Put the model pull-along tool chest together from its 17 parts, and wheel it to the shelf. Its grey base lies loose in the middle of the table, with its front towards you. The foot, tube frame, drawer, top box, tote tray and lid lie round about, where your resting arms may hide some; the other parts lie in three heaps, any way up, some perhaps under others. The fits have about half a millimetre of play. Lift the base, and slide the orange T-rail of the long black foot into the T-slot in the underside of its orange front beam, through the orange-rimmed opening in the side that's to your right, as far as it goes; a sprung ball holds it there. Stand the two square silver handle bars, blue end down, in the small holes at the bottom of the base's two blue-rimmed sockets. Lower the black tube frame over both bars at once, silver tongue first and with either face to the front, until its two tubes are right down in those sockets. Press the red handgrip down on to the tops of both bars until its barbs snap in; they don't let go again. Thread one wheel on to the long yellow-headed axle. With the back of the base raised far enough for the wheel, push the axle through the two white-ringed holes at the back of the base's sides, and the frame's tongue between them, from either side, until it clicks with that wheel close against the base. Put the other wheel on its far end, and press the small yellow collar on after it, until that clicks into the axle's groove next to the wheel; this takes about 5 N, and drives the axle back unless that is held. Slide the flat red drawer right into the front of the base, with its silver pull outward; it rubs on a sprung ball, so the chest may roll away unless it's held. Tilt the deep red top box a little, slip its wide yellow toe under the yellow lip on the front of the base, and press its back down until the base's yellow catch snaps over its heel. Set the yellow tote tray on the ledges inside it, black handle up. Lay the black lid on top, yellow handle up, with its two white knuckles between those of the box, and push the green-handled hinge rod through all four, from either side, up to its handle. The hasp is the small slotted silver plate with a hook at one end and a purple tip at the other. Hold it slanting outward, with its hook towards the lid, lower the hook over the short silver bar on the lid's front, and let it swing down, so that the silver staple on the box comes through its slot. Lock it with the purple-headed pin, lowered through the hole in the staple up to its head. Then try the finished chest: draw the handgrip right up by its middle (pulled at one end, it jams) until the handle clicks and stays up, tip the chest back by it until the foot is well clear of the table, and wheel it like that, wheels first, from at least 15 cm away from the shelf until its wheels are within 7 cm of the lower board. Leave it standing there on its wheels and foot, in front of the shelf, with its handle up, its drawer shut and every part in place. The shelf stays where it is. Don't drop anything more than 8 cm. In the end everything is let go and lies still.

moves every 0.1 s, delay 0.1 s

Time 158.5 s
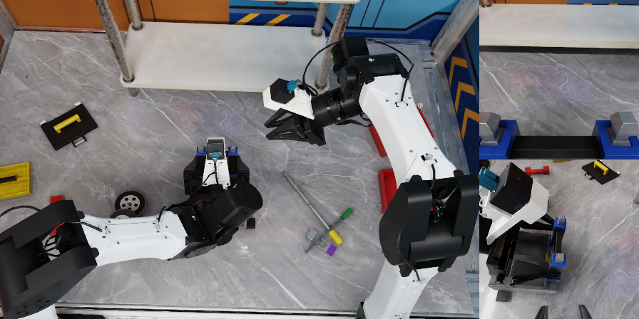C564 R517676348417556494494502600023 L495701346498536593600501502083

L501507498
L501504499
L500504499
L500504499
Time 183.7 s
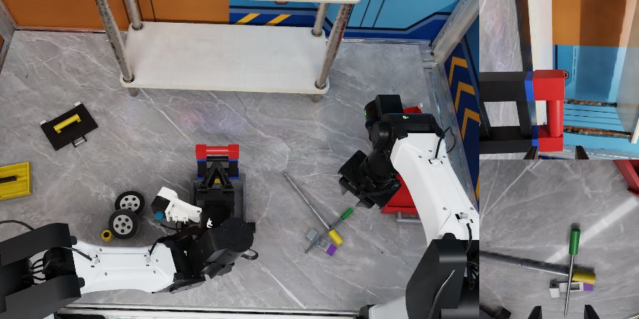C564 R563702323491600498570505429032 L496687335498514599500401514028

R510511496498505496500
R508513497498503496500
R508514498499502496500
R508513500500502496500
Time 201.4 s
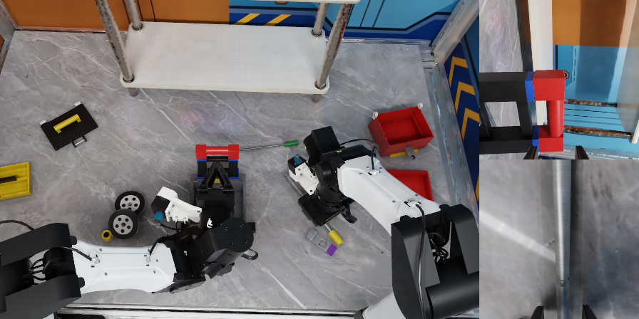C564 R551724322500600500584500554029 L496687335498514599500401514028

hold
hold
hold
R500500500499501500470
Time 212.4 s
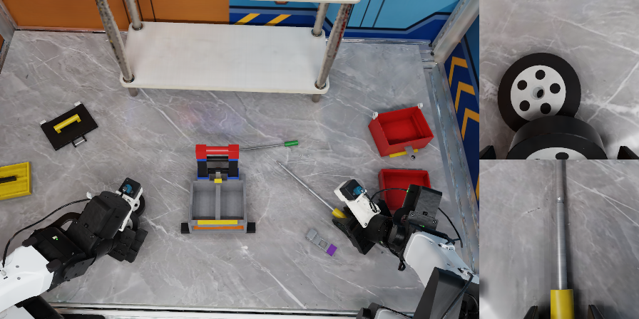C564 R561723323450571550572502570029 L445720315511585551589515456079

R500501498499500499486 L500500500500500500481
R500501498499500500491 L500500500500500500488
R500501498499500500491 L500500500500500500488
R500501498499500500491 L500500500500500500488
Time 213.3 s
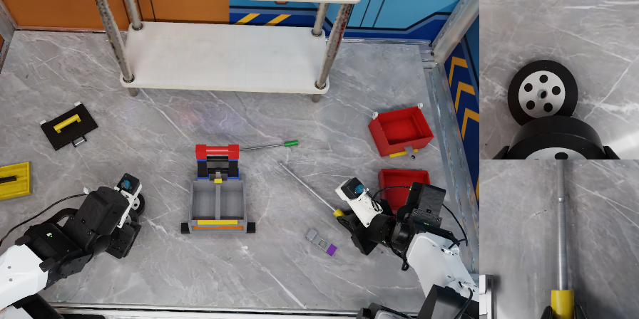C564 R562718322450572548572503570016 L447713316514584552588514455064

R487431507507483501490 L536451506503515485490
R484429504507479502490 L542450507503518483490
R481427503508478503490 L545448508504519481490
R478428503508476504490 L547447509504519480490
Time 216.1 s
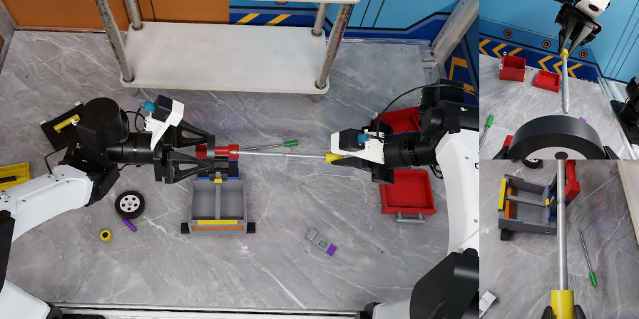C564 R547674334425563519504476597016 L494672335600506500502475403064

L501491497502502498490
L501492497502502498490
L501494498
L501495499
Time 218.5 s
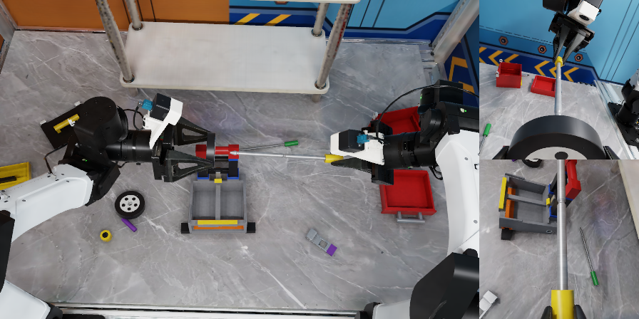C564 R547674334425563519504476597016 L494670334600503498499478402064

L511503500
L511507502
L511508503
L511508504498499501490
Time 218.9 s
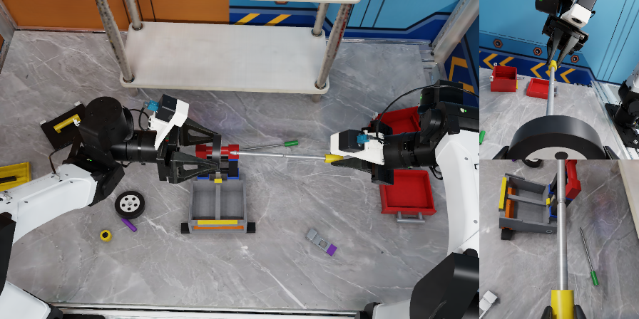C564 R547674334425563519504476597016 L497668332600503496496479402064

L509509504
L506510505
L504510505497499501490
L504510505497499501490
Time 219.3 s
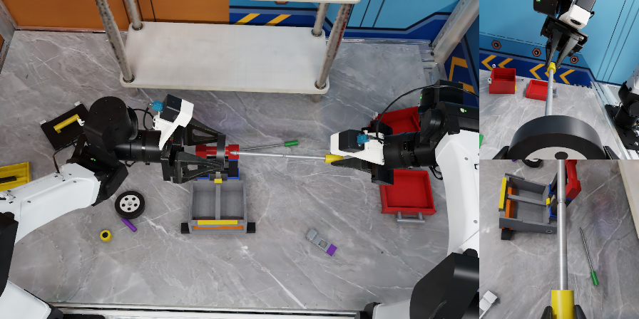C564 R547674334425563519504476597016 L499668332600503495496480402064

L504510505498499501490
L503510504
L503508503
L502504502
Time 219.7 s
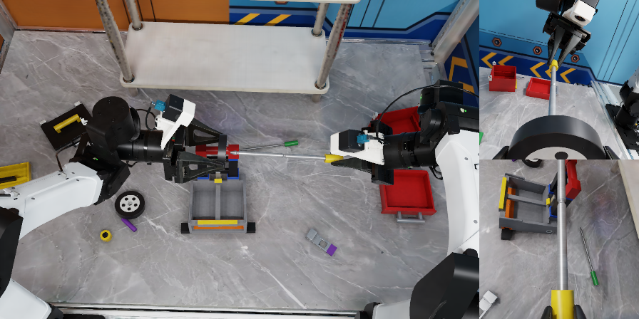C564 R547674334425563519504476597016 L499670333600503496496478403064

hold
hold
hold
hold
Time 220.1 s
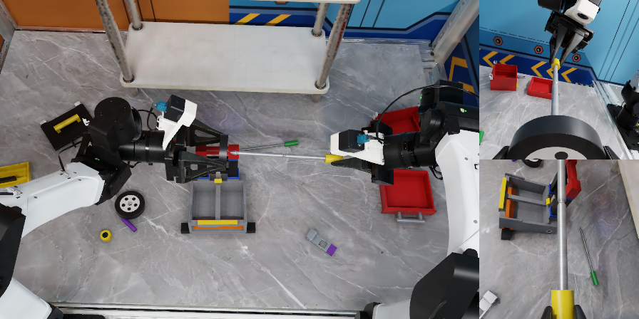C564 R547674334425563519504476597016 L500670333600503496497478403064

hold
L504501500
L507501500
L509501500
L509500500
L507499501
L507499501
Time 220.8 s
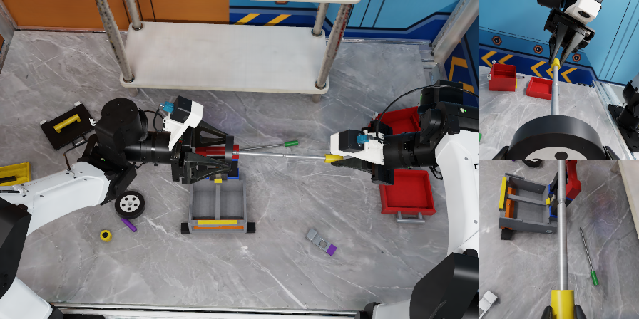C564 R547674334425563519504476597016 L502671333600504496497478403064

L508500501501499500490
L507500500
L505500500
L502499500
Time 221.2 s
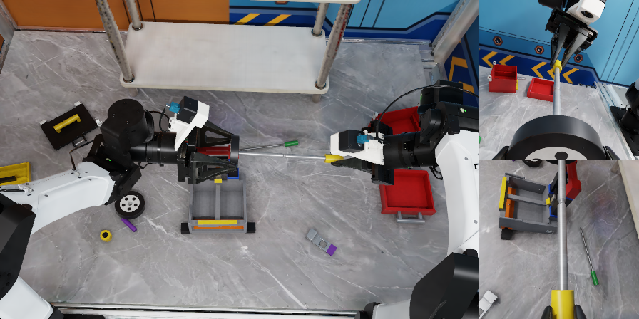C564 R547674334425563519504476597016 L505671333600504497498478402064

hold
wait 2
L506500500
L512500500
L516501500
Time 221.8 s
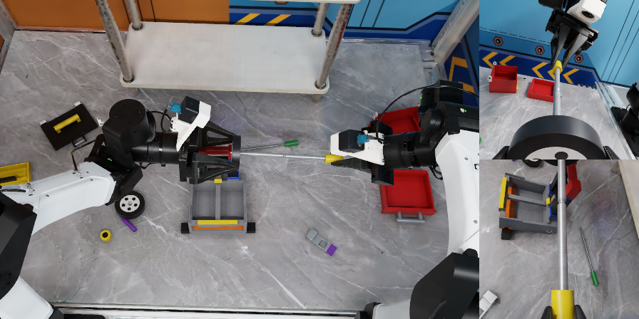C564 R547674334425563519504476597016 L506671333600504497498478402064

L514500500
L511500500
L506500501
L506500501
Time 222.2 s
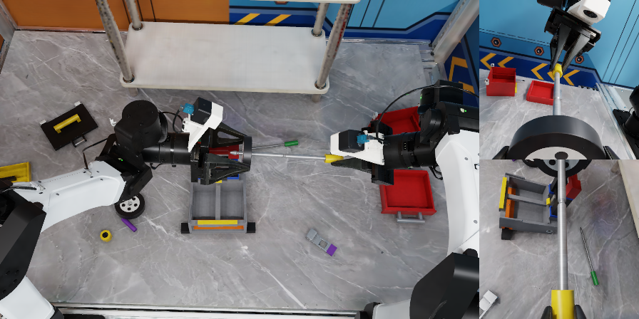C564 R547674333425563519504476597016 L510671333600504497498479402064

L507501500
L509501500
L509501500
L506500500
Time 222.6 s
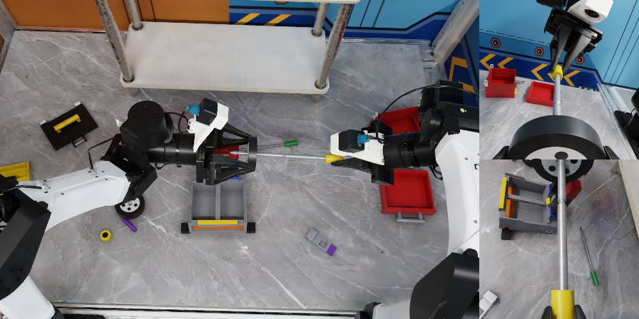C564 R547674334425563519504476597016 L513672333600504497498479402064

L503500500
hold
hold
hold
L500500500500500499514
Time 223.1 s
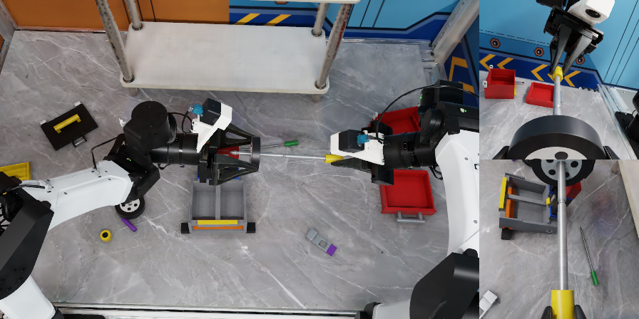C564 R547674334425563519504476597016 L514672333600504497498479402064

L500500500500500499512
L500500500500500500509
hold
L500502500
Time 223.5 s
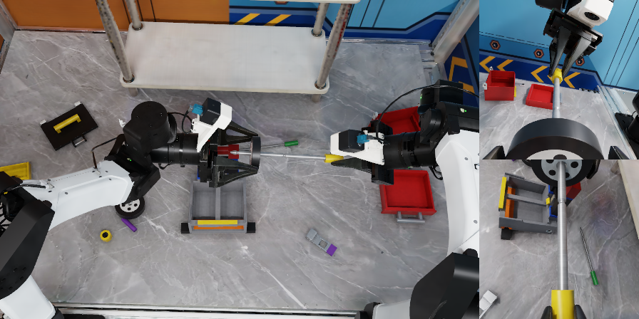C564 R547674334425563519504476597016 L514671333600503497498480402075

L500502500
L500502500
L500502500
R503504486498500499490 L491502500
R505509472495500499490 L483501500
R507511464494500499490 L479500500
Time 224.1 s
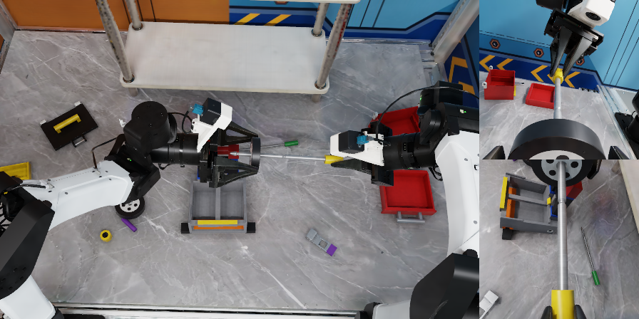C564 R547675332425564518505477597016 L514671333600503497497479402075

R510520477489499499490 L467499499
R510530489484497499490 L456497503
R509533498483496499490 L456497503
R512538506482497498490 L460496497502501501500
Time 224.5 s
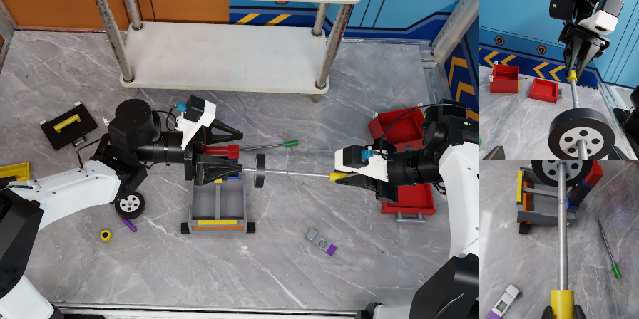C564 R550681327425565513506487599016 L505672335600504499500478403075

R514537511484497498490 L461497493502503503500
R515536515485497498490 L457499494501503504500
R512526511489498498490 L467500493501503503500
R512526510489498498490 L467505493500504507500
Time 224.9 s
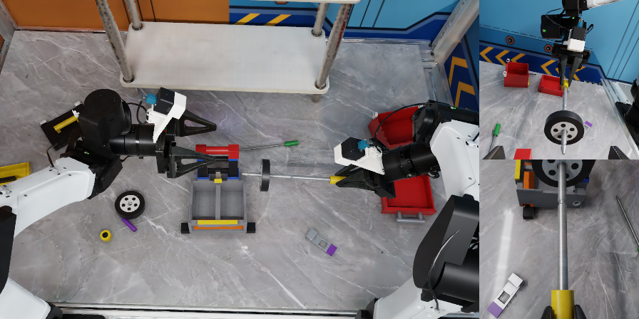C564 R554694331425566500504505600016 L493670338600506501502480402075

R513528511489498498490 L464509496500504511500
R515535516486498498490 L456506499500503515500
R512529509488498498490 L464502497501503511500
R511529508487497498490 L472519488499504508500
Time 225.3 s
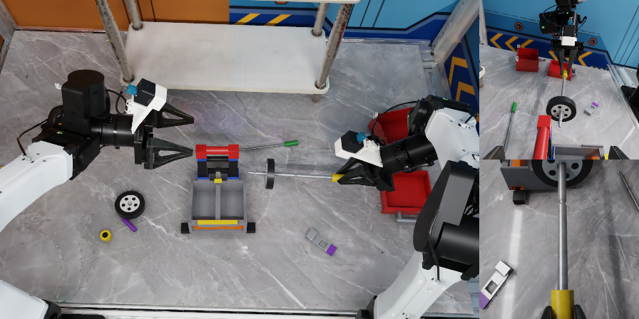C564 R557703336426567493504515599016 L483671343599517503506483402075

R512528510486498498490 L477535483496505506500
R514535514484498499490 L476543487496505505500
R510529504485498499490 L481534492497503503500
R506515495488498500490 L487533492498503501472
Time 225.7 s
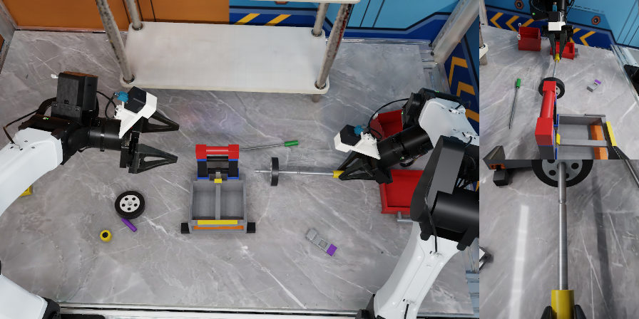C564 R560714342427567486503524597016 L476680342597526500505482402075

R503501490491499500490 L494531492500503499473
R502496492493499500490 L494540492499503499486
R502498491494499500490 L494538493
R502499491494499500490 L494532495
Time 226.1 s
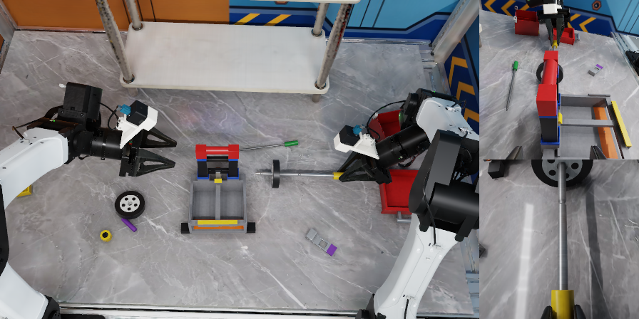C564 R561716342427567483502527596016 L474691341596528498503481402048

R501499492494499501490 L495524496501501497500
R500500494496499501490 L495522496501500497500
R500501496 L495521495
R500501497 L495517495
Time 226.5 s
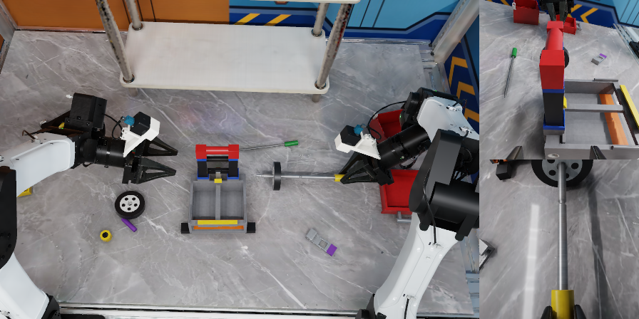C564 R562715341427566480502532595016 L474699341596529498503482402048

L495514496
L496512496
L496512495
L496512494
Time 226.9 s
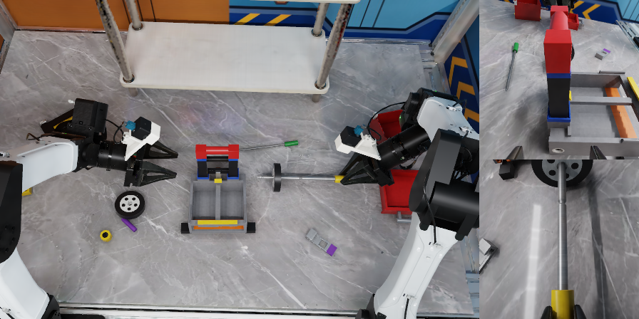C564 R562715340427565479501532595016 L473703341596529498503483401048

L495512493498501498500
L495510493498501498500
L495507493498501498500
L496504493497500498500
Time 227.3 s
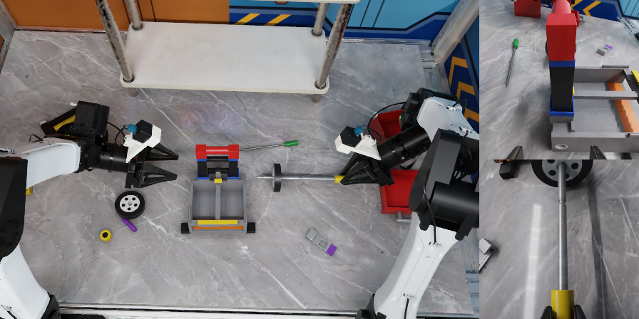C564 R562715340427565479501532595016 L473705342596529498503484401048

L496503493497500498500
L496503493496500498500
L496503492496500498500
L496502493496500498500
L498501494497501498500
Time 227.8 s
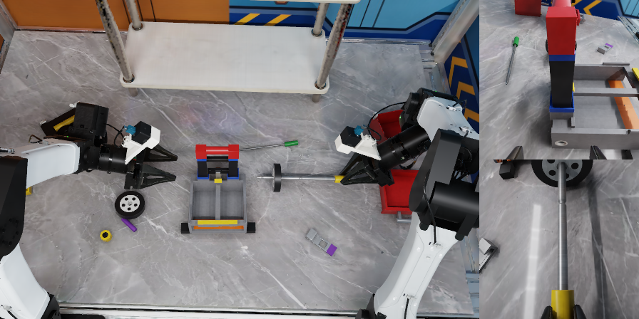C564 R562715340427565479501532595016 L472706341596529498503484401048

L500499496
L501499497
hold
hold
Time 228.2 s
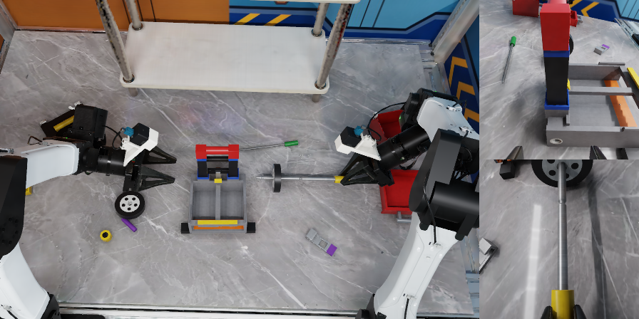C564 R562715340427565479501532595016 L472706340596527497502482402048

hold
hold
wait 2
L513503500
L523505500501500499500
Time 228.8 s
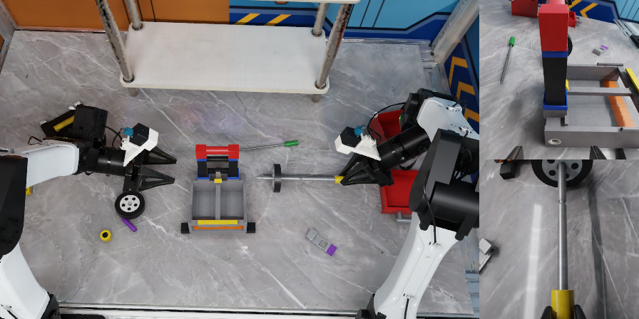C564 R562716340427565479501532595016 L472706340596527497502482402048

L525506501
L526506504
L522503509503498501500
L519503509503497502500
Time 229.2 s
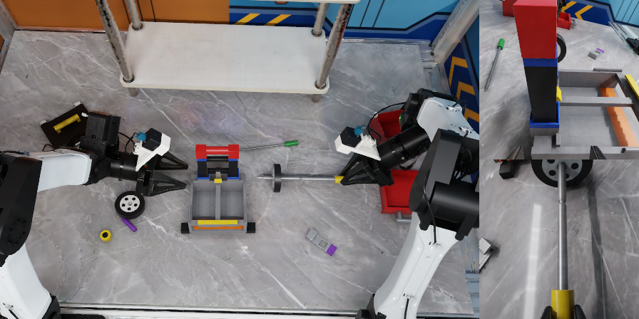C564 R562716340427565479501532595016 L479708338597525494499480402048

L515503508503497502500
L512504508503496502500
L510505507502496502500
L510505506502497502500
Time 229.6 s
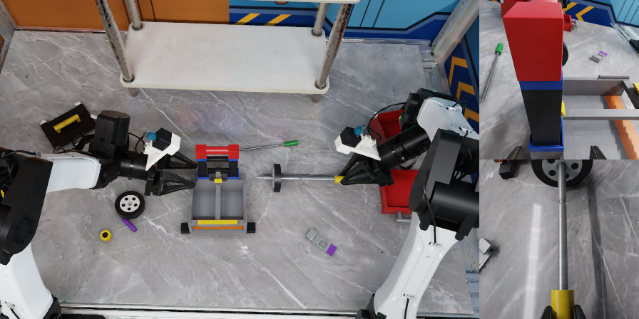C564 R562716340427565479501532595016 L483709338597525494499481402048

L511504506502497502500
L511504506503497502500
L510503506503497502500
L507503506503497502500
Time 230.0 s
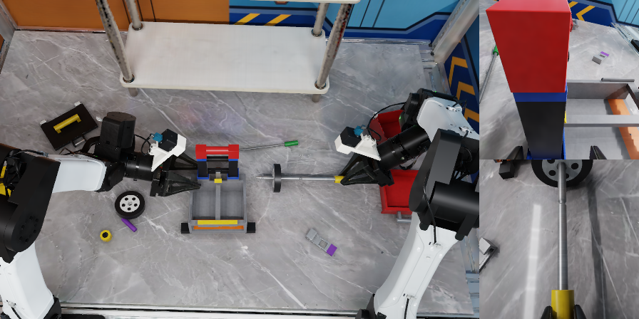C564 R562716340427565479501532595016 L486710338597525494499480402048

L504503506502497502500
L503502506502497502500
L502502506502497502500
L502501506502497502500
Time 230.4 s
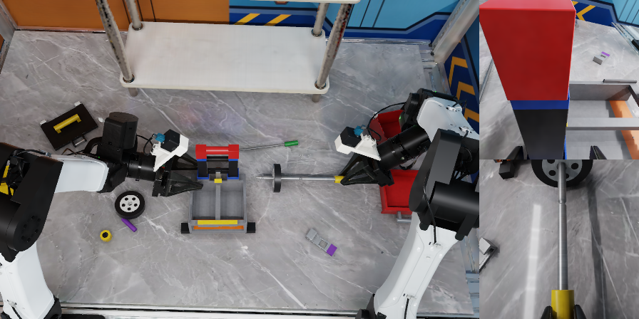C564 R562716340427565479501532595016 L487710338597525494499480402048

L502501506503497502500
L502501505502497501500
L502500503
hold
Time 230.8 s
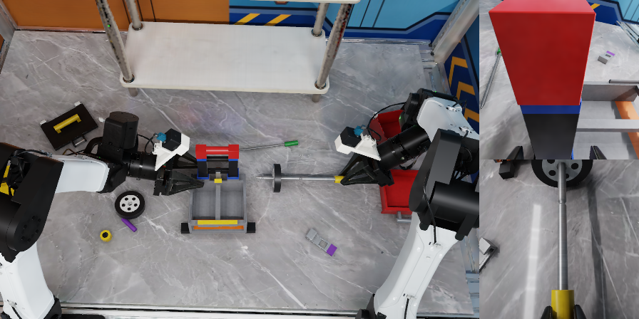C564 R562716340427565479501532595016 L487710340597526497502482402048

hold
hold
L500500499500500500465
L500500499500501500465
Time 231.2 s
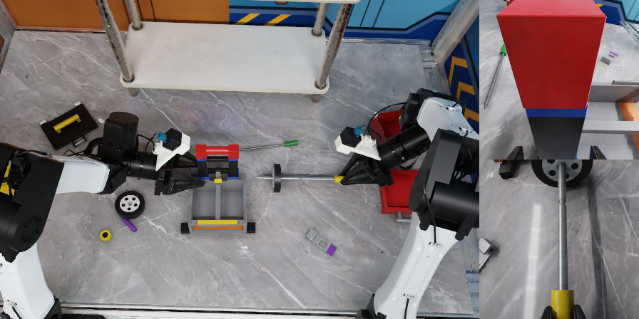C564 R562716340427565479501532595016 L488710340596526498503482402040

L500500499500501500482
L500500499501501500488
L500500499501501500488
L500500499501501500488
L501495501508502500490
L501489502514503500490
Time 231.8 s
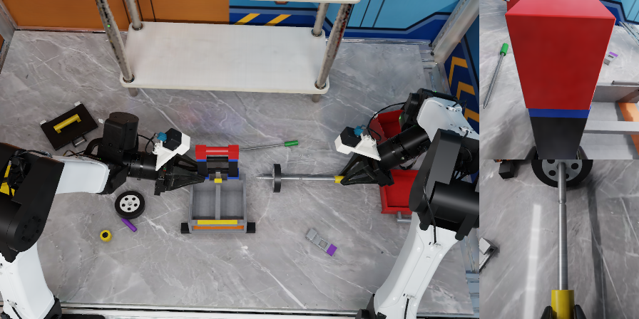C564 R562716340427565479501532595016 L488710340597526498503482402026

L502483503521504500490
L502478505527504500490
L502481506524503500490
L501485508519501500490
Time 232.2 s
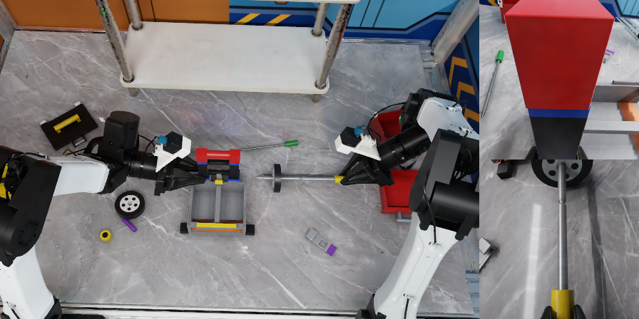C564 R562716340427565479501532595016 L488708339596526496499491400026

L500488510515500500490
L500489511514499500490
L499489511513499500490
L499489512513498500490
